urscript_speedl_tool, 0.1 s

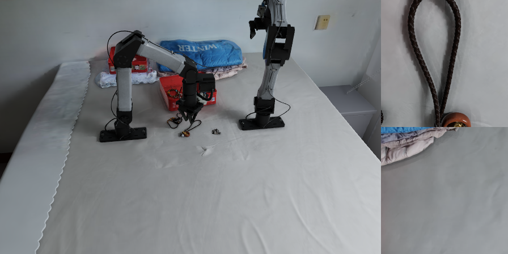R 330 555 1380, -8 88 46, 99 2 12, 92. L -5 797 1053, -1 100 0, 77 0 -64, 28. Camera 856, 0 62 78, 100 0 0

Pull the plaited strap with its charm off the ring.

speedl(in_tool([0.000, 0.000, 0.000, 0.00, 0.00, 0.00]), a=5) # right
rq_move(0) # right
speedl(in_tool([-0.019, 0.018, 0.081, 0.00, 0.02, 0.12]), a=5) # left
rq_move(181) # left
